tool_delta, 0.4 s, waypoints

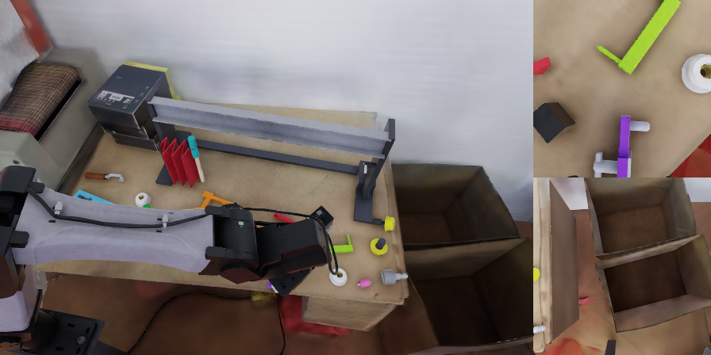R 451 361 250, 8 86 50, 99 -1 -15, 92. L 47 592 233, 35 87 34, 63 6 -78, 47. Camera 673, 0 81 58, 100 0 0

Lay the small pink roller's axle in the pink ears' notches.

L562605564469502544498
